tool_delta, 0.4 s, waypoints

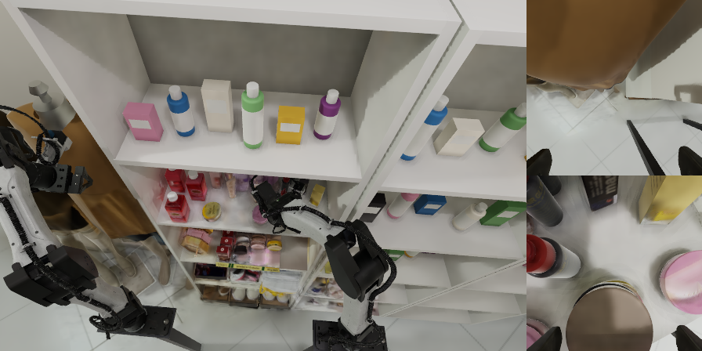R 111 888 452, 30 84 45, 86 -3 -51, 84. L -493 653 426, 6 88 47, 100 -2 -9, 94. Camera 1315, 2 82 57, 100 -2 0

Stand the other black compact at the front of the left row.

R499494514502500500501 L500500500
